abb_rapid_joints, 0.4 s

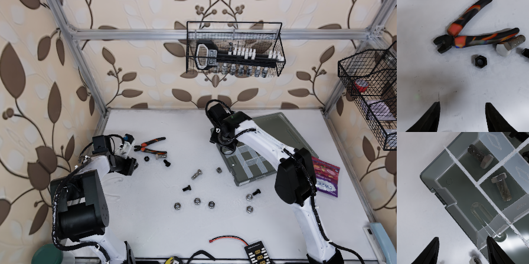R joints 35 136 125 -59 13 55, 463 -22 94, 41 1 -91, -34 -93 -16, 56. L joints 16 97 55 -21 19 32, 384 361 55, 52 -19 -83, -35 -94 0, 54. Camera -121 64 881, 63 2 -78, 1 -100 -1
T_ROB_R: MoveAbsJ [35.3,135.6,125.0,-59.5,13.4,55.0], vmax, fine, tool0;
T_ROB_R: g_MoveTo 55.9;
T_ROB_L: MoveAbsJ [15.8,96.7,55.1,-20.8,18.5,32.0], vmax, fine, tool0;
T_ROB_L: g_MoveTo 54.3;

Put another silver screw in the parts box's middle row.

T_ROB_R: MoveAbsJ [43.5,133.3,123.5,-64.5,12.7,78.1], vmax, fine, tool0;
T_ROB_R: g_MoveTo 56.6;
T_ROB_L: g_MoveTo 54.1;
